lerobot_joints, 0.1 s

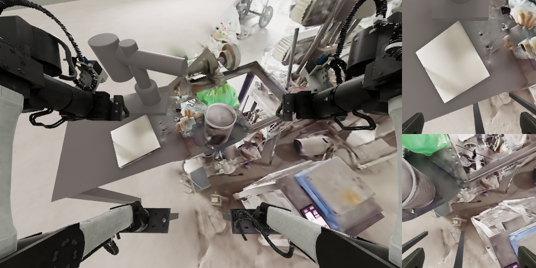R joints -14 77 98 -83 -5 -12, 279 -277 305, 48 -2 -88, -1 -100 2, 94. L joints 14 78 97 -83 6 12, 278 274 296, 45 0 -89, 0 -100 0, 94. Camera 25 0 599, 52 0 -86, 1 -100 0
{"right_j1.pos": -13.6, "right_j2.pos": 77.3, "right_j3.pos": 98.4, "right_j4.pos": -82.9, "right_j5.pos": -5.1, "right_j6.pos": -12.4, "right_grip.pos": 100, "left_j1.pos": 13.8, "left_j2.pos": 77.9, "left_j3.pos": 97.4, "left_j4.pos": -83.3, "left_j5.pos": 6.3, "left_j6.pos": 12.3, "left_grip.pos": 100}

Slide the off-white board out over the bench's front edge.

{"right_j1.pos": -13.6, "right_j2.pos": 77.3, "right_j3.pos": 98.4, "right_j4.pos": -82.9, "right_j5.pos": -5.1, "right_j6.pos": -12.4, "right_grip.pos": 100, "left_j1.pos": 14.4, "left_j2.pos": 79.8, "left_j3.pos": 97.3, "left_j4.pos": -82.3, "left_j5.pos": 5.8, "left_j6.pos": 11.1, "left_grip.pos": 100}
